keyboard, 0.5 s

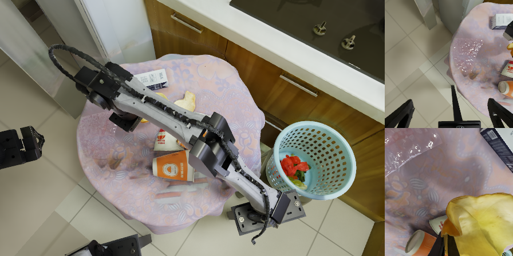R -159 687 277, 6 99 12, 56 -13 81, 6. L -367 506 144, -11 89 43, 97 0 25, 93. Camera 806, 0 94 34, 100 0 0

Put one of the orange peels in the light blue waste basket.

R> d107 s21 e4 j3 x5
